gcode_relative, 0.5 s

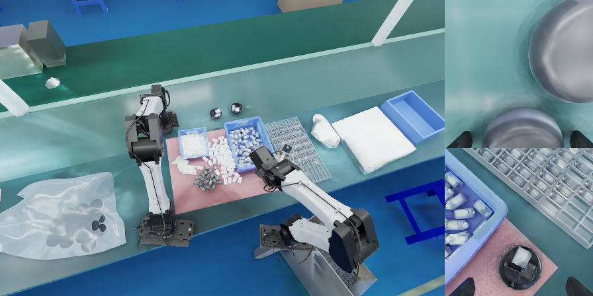R 221 -167 93, 46 -25 -85, -47 -88 0, 78. L 442 316 11, 14 5 -99, 34 -94 0, 83. Camera -151 32 940, 48 1 -88, 7 -100 2

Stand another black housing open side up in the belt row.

T1 G91 G1 X-0.4 Y-0.7 Z-0.1 A-0.3 B0.2 C0.0 S77.7
T2 G91 G1 X0.0 Y0.0 Z0.0 A0.0 B0.0 C0.0 S49.6
